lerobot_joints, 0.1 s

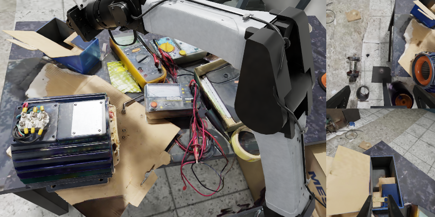R joints 30 128 111 -19 -9 -9, 527 42 169, 60 54 -59, 68 -73 2, 24. L joints 12 77 97 -83 6 11, 278 342 303, 47 -1 -89, -1 -100 0, 95. Camera 37 7 555, 47 -24 -85, -26 -96 13
{"right_j1.pos": 30.2, "right_j2.pos": 128.0, "right_j3.pos": 110.6, "right_j4.pos": -19.5, "right_j5.pos": -9.4, "right_j6.pos": -8.7, "right_grip.pos": 25, "left_j1.pos": 12.5, "left_j2.pos": 77.0, "left_j3.pos": 97.4, "left_j4.pos": -83.3, "left_j5.pos": 6.3, "left_j6.pos": 11.3, "left_grip.pos": 100}

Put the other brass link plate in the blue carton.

{"right_j1.pos": 30.0, "right_j2.pos": 145.2, "right_j3.pos": 134.5, "right_j4.pos": -27.4, "right_j5.pos": -11.5, "right_j6.pos": -9.7, "right_grip.pos": 20, "left_j1.pos": 12.5, "left_j2.pos": 77.0, "left_j3.pos": 97.4, "left_j4.pos": -83.3, "left_j5.pos": 6.3, "left_j6.pos": 11.3, "left_grip.pos": 100}
